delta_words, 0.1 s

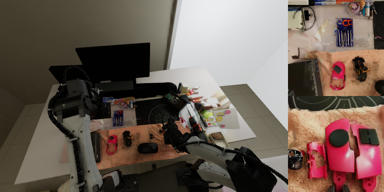R 149 790 292, -6 87 49, 100 1 10, 9. L -224 505 300, -5 89 46, 100 1 9, 94. Camera 804, -1 79 62, 100 2 0

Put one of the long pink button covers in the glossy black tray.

R right 2 near 2 tipnear 1 tipright 1 close 9 L right 0
